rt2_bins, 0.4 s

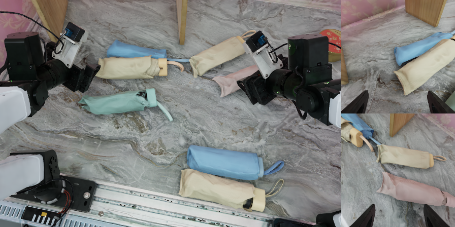R 336 -112 114, 57 47 -67, 72 -68 13, 66. L 310 308 103, 82 -22 -53, -35 -92 -17, 78. Camera -120 4 706, 47 9 -88, 19 -98 1

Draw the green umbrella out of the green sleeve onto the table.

0 120 162 123 116 136 168 75 114 122 131 138 138 103 43
